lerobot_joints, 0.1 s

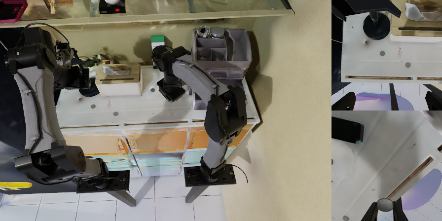R joints 28 97 90 -77 3 81, 288 -70 112, 9 1 -100, -79 -60 -8, 22. L joints 14 77 99 -85 7 10, 273 269 250, 45 -1 -90, 3 -100 3, 92. Camera -178 -23 779, 52 -3 -85, -6 -100 0
{"right_j1.pos": 28.0, "right_j2.pos": 97.0, "right_j3.pos": 90.0, "right_j4.pos": -77.5, "right_j5.pos": 2.5, "right_j6.pos": 80.9, "right_grip.pos": 24, "left_j1.pos": 13.5, "left_j2.pos": 77.2, "left_j3.pos": 98.9, "left_j4.pos": -85.3, "left_j5.pos": 7.1, "left_j6.pos": 10.1, "left_grip.pos": 100}

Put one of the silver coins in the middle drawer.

{"right_j1.pos": 20.3, "right_j2.pos": 90.3, "right_j3.pos": 93.8, "right_j4.pos": -83.0, "right_j5.pos": 5.7, "right_j6.pos": 84.2, "right_grip.pos": 19, "left_j1.pos": 13.5, "left_j2.pos": 77.2, "left_j3.pos": 98.9, "left_j4.pos": -85.3, "left_j5.pos": 7.1, "left_j6.pos": 10.1, "left_grip.pos": 100}
